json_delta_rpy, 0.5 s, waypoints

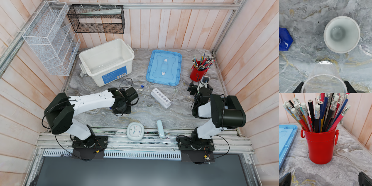R 355 -366 100, 94 -28 -21, -29 -96 2, 92. L 177 121 56, 19 2 -98, 6 -100 -1, 52. Camera -193 0 880, 52 3 -86, 2 -100 -1

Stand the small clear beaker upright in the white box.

{"right": {"position": {"x": -0.1, "y": -0.3, "z": 0.2}}, "left": {"position": {"x": 37.9, "y": 8.8, "z": 116.7}, "rotation": {"roll": -7.2, "pitch": -5.9, "yaw": 4.4}, "grip": 0.54}}
